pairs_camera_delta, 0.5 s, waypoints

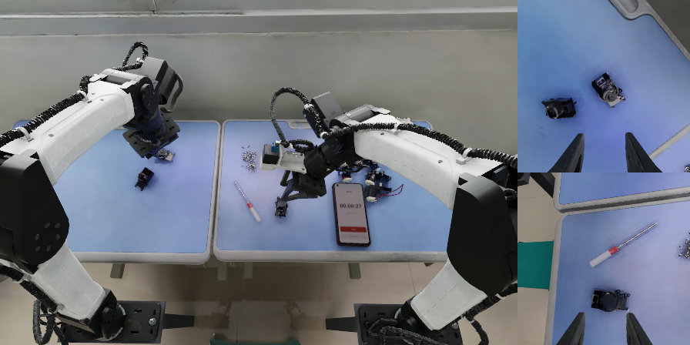R 61 39 672, -57 52 64, 1 -77 64, 37. L -242 -63 717, -17 28 95, 72 -62 31, 37. Camera 703, 0 -45 -89

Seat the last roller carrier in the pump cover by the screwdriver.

R: position x=-2 y=-2 z=-14 rotation rx=+0.1 ry=-1.5 rz=+0.8 grip=+1 | L: position x=+0 y=+0 z=+0 rotation rx=+0.0 ry=+0.1 rz=+0.0 grip=+1
